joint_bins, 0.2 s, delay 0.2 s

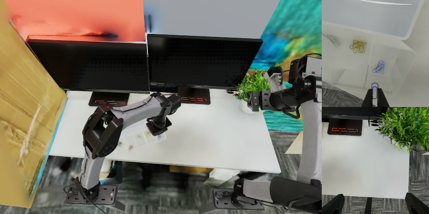R joints -13 78 100 -84 -5 -12, 284 -353 321, 47 0 -88, 1 -100 1, 92. L joints -46 119 95 -68 1 -80, 272 35 70, -4 3 -100, 56 -82 -4, 8. Camera -100 22 838, 57 1 -82, 3 -100 1

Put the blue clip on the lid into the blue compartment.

128 128 128 128 128 128 255 128 128 128 128 128 128 12
